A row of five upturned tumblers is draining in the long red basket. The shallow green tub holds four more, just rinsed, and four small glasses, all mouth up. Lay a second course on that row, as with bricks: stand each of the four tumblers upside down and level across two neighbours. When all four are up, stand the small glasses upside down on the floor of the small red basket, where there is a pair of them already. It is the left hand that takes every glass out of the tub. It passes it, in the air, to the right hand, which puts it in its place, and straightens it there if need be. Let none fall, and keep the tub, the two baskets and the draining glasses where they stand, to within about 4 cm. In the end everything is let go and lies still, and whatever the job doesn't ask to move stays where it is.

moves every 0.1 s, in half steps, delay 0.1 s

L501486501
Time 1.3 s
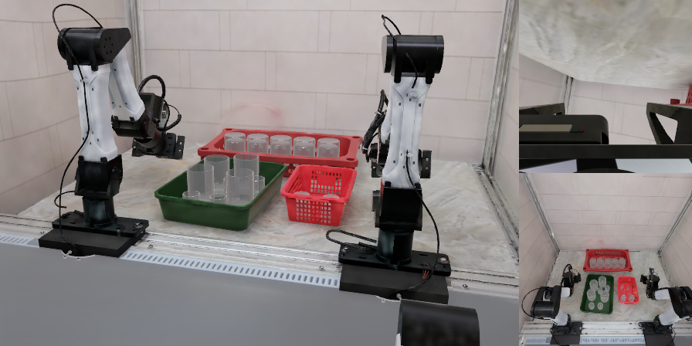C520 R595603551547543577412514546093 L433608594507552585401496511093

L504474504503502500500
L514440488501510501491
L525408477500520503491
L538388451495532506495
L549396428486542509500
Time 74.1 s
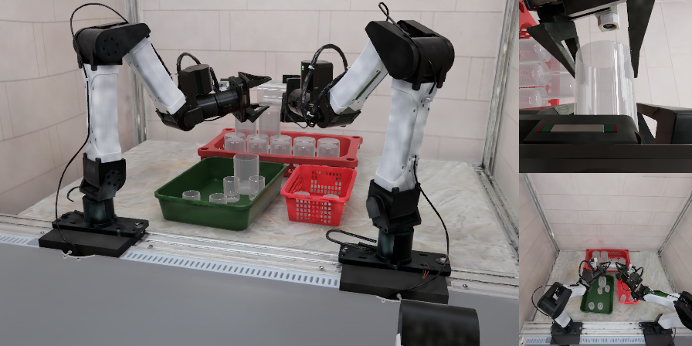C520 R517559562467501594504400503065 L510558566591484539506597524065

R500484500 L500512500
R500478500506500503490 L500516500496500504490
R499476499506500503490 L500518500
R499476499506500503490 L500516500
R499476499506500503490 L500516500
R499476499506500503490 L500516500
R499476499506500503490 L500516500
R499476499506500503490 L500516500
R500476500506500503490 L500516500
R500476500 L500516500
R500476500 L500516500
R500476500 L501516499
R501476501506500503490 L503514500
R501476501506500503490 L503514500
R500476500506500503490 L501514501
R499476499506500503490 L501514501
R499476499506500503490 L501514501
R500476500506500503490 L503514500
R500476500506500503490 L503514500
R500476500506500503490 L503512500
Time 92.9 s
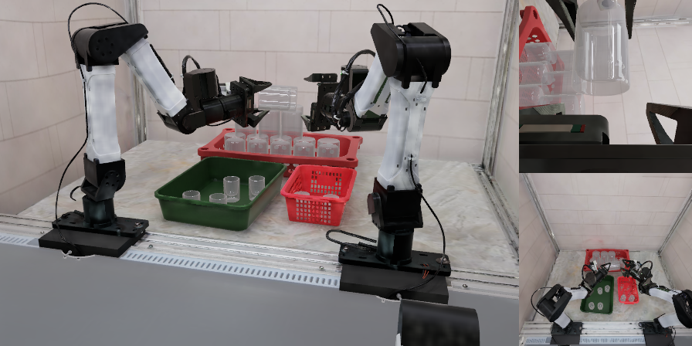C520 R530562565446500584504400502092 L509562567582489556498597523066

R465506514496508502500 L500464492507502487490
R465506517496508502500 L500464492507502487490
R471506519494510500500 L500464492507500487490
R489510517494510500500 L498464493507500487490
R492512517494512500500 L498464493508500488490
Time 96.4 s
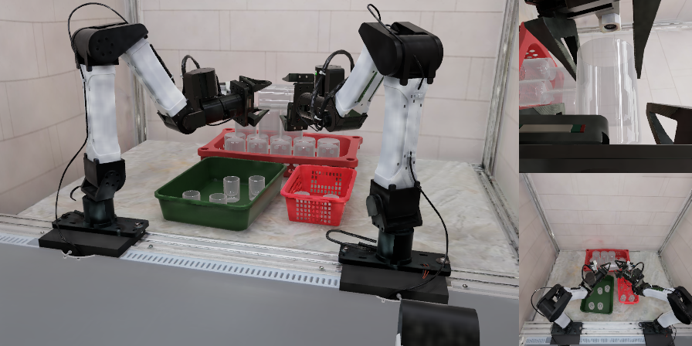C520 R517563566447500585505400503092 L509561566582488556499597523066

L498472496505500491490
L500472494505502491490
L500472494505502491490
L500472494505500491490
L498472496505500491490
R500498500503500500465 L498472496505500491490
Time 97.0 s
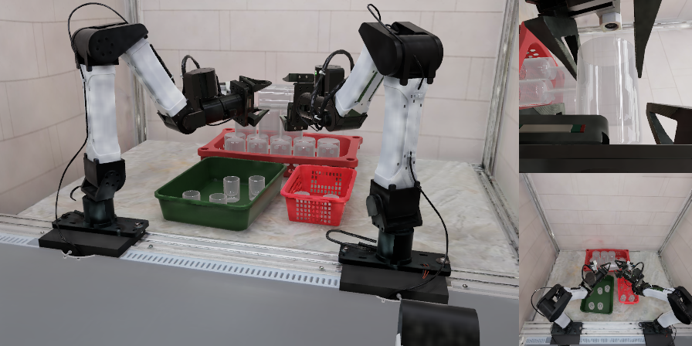C520 R517563566448500585505400504092 L509561566582488556499597523066

R500500500503500500465 L500472494505502491490
R500498500503500500482 L500472494505500491490
R499502499500498500493 L498470496507500490490
R499502499500498500493 L498470496507500490490
R499502499500498500493 L500470494507502490490
R499498499 L498478496504502493490
R499494499503500500490 L500484497503500494490
R500490500 L500490497
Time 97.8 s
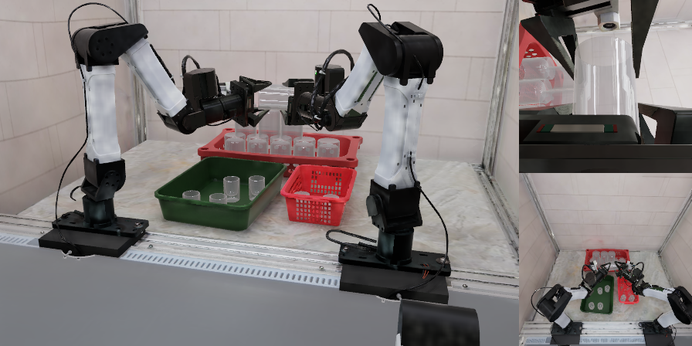C520 R517562566448500585505400503065 L509561566582488556498597523066

R500488500 L500496497500500497490
R500484500504500501490 L500502500
R500480500 L500508500499500501490
R501480499506500503490 L500508500
R501478499506500503490 L501506499
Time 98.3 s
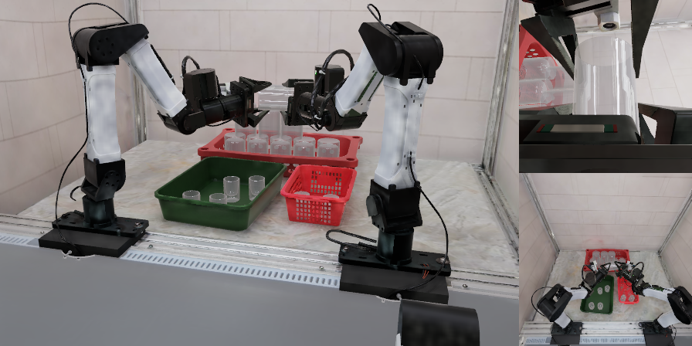C520 R517563567448500585505400504065 L509562566582488556499597523066

R500478497506500503490 L501506499
R500480497506500503490 L501506499
R501480499506500503490 L501506499
R501478499506500503490 L501506499
R500480497506500503490 L500506500
R501480499506500503490 L501506499
R500480497506500503490 L501506499
R501480499506500503490 L501506499
R501478499506500503490 L501506499
R500478497506500503490 L501506499
R500480497506500503490 L501506499
R501478499506500503490 L501504499
R500478497506500503490 L500504500
R501478499506500503490 L500504500
R500478497506500503490 L500504500
R500478497506500503490 L501504499
R501478499506500503490
R501478499506500503490
R500478497506500503490
R500478497506500503490
R500470497510500504490 L499526501495500509528
R501462496514498505490 L497548503489500517528
R513460493517498505490 L477548503488502516519
R525458488519498507490 L459544505486502515500
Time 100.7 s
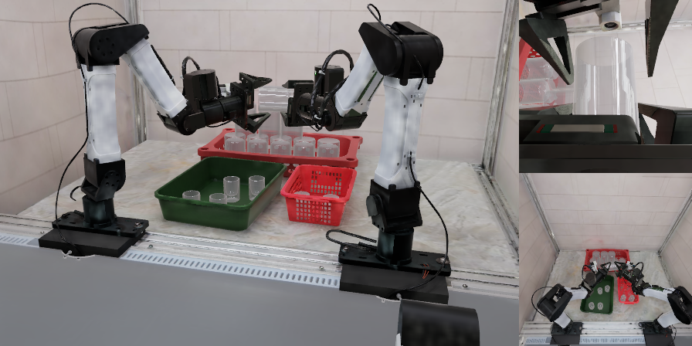C520 R517563567448502585505400505065 L509563566582490556497598522092

R535460486518496504490 L444532504489502512500
R545458487521498501490 L435516505492500509500
R542452499522494491490 L446518490492506517500
R530450506526490481490 L460524476494510527500
R524456509529482469490 L466538460493514540466
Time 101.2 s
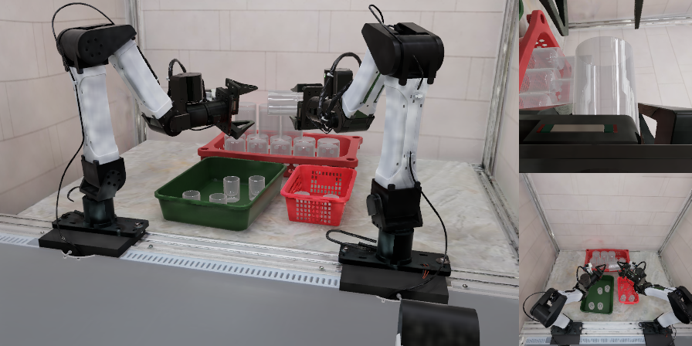C520 R523566568448505585501400506065 L499567567582497556490598519092

R524460515531478461490 L465556453489516550466
R527466518533476454490 L462564450486516556482
R526478516531474450490 L460566452485516560500
R524488515528472447490 L458574449483514564500
R523490513528470447490 L456574447482514566500
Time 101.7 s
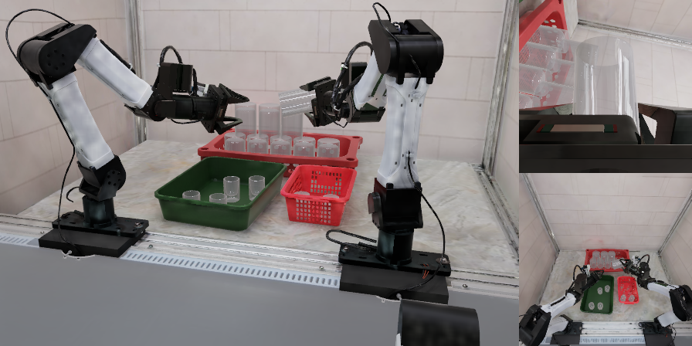C520 R531565572441510580477403495065 L492571558585518550468592521059

R523490513528470447490 L452570446484512567500
R524492512527470448490 L449570443484512567500
R523494511527470448490 L445570442485512566500
R526496511527470448490 L442570439485512566500
R526498511527470448490 L437566441485510566500
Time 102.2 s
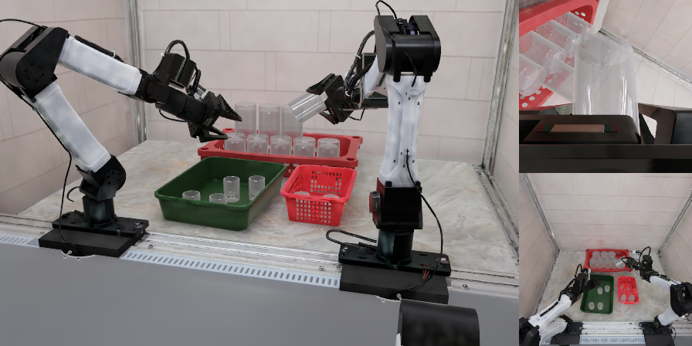C520 R538566577435521573450416480065 L485581549577550541439577520059

R527498512525470450490 L435560441488510565500
R529498511524472451490 L433556445488510565500
R527498509524472451490 L429556447488508565500
R529502508523472453490 L428554448488506565500
R530502509523472453490 L425556448489506567500
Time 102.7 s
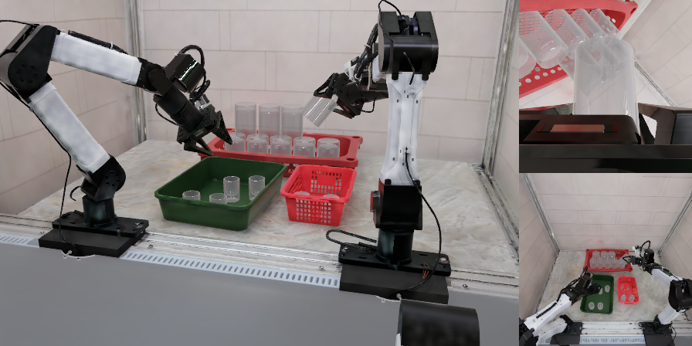C520 R544567581434534567430439463065 L477590539558576531418552524059

R534506513521476451490 L422552448489506567500
R539508514521478448490 L419546451492504567500
R520508522521476448490 L418540453492502567500
R507510531521476448490 L417536454492502567500
R484512549521476451490 L418530461495498561500
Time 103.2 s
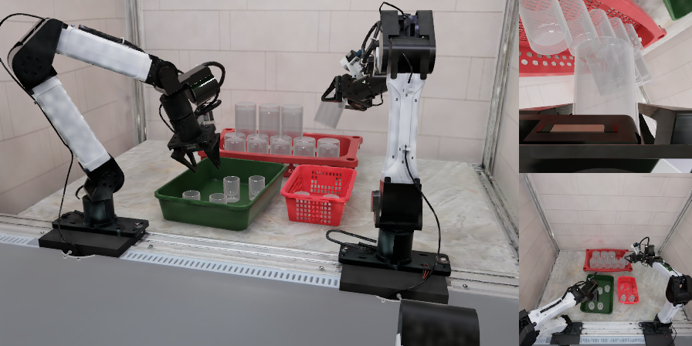C520 R550568587439547564421467448065 L469600529530593524408522531059

R472514562520478453490 L421524467496498557500
R466510550517482464490 L431514476498496545500
R466506548515486470490 L444504486498494534500
R473502543512490478490 L455496493499492524500
R480496550512492481490 L460492495501492520500
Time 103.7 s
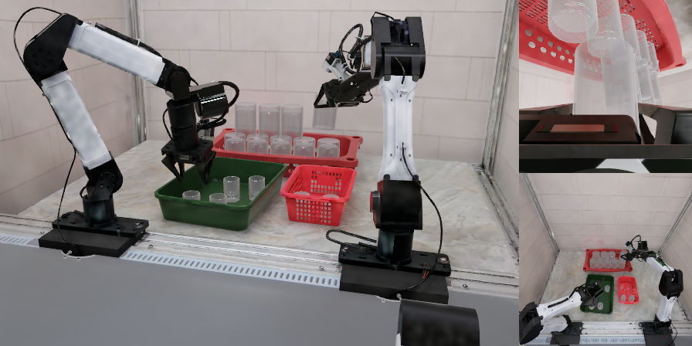C520 R546573597445557562422493438065 L462605523508597521407500536059

R481492540512494487490 L463492495499492518500
R484492526508494491490 L476488499502492510500
R486490517506496497490 L486484503502492504500
R488486516506496500490 L493482507503492500500
R489484514507496501490 L497480509503492497500
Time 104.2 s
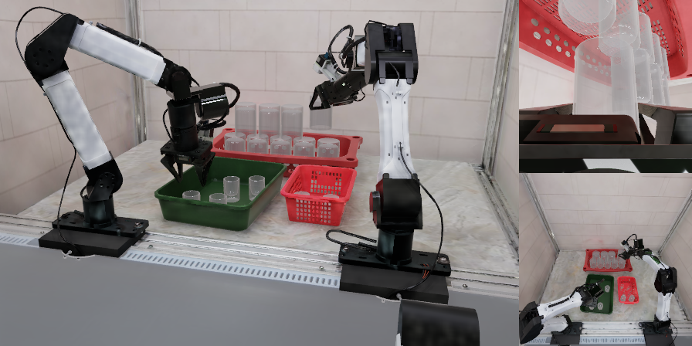C520 R544574604449560562423501436065 L461605523506597521406498535059

R489484512507496501490 L496480507503492497500
R489490509504498501490 L492482503503494500500
R492494506503498503490 L487484502501494501500
R492494506 L483484500502494504500
R495494506502500504490 L482486502502492504500
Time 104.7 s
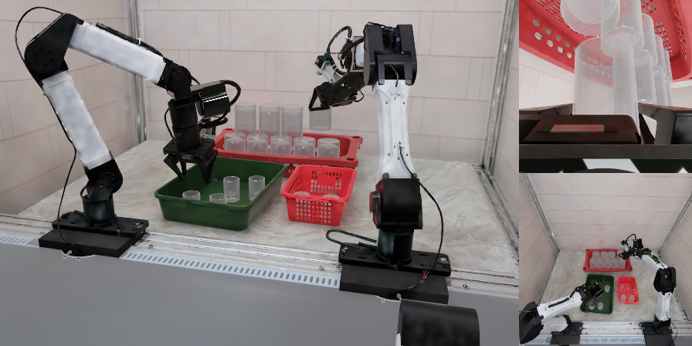C520 R544575605450560562423502436065 L463604524509597523406501535059

R495494506 L480486501500494506500
R493492504 L480486501500492506500
R493490504503498506490 L480486501500492506500
R492488503503498506490 L480486501500492506500
R492490503503498506490 L480486501500492506500
R492490503503498506490 L480486501500492506500
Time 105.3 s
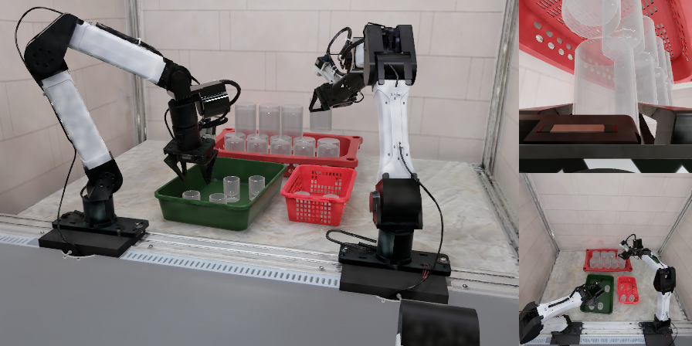C520 R544576605451561562423502436065 L463604524510597523406501535059

R492490503503498506490 L479488499500494506500
R492490503503498506490 L480494498500496506500
R492490503503498506490 L482498496500498506500
R492490503503498506490 L486500498500498506500
R492490503503498506490 L487502499
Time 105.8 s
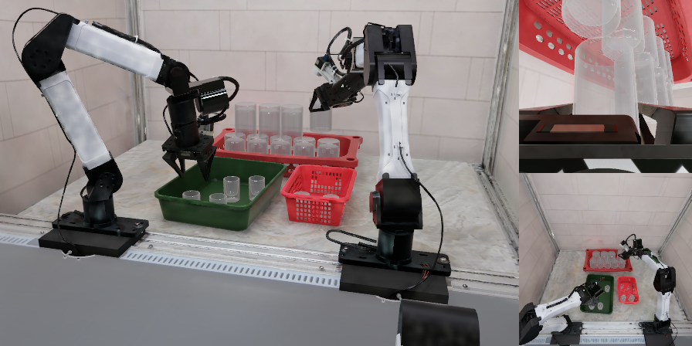C520 R544576605451561562423502436065 L462602524509597524406501533059

R492490503503498506490 L487502499
R494492503 L489502497
R496494502 L489502497
R497496500 L489502497
L489502497
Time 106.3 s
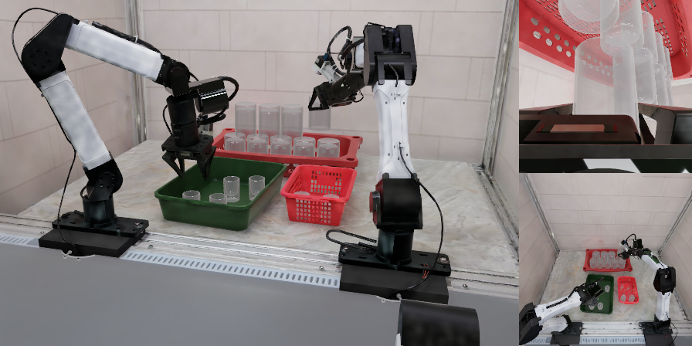C520 R543575605449559562423501436065 L462602524509597524405501532059

L489502497
L489502497
L490502499
L493502499
L496502499
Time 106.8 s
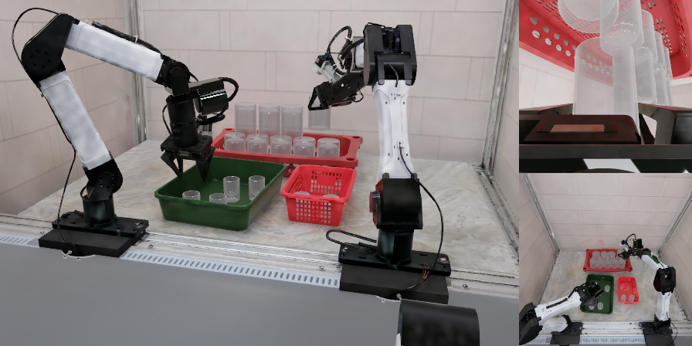C520 R543575605449559562423501436065 L461602524507597524405499532059

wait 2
R500496500503500500490 L494504495
R500492500506500500490 L491506489
R499498499506502500490 L488518472501498501500
R497506494 L485530458
R497522494 L482550467499498504500
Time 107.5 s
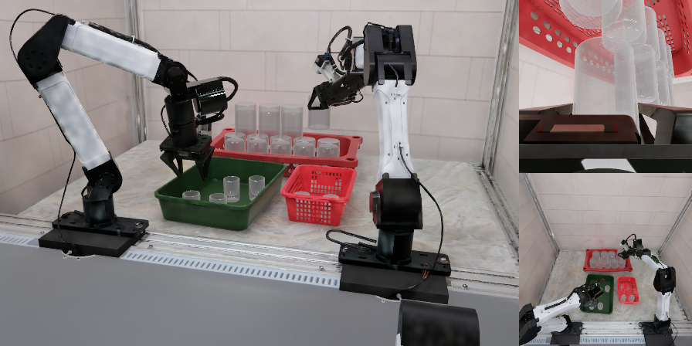C520 R543575606449558563423502436065 L461602523509596525405500532059

R498526496501502499490 L485560486497498506500
R500534500501504499490 L496562504
R501542501500504500490 L506562511496498499500
R504544501 L510558512
R504544501 L510554512
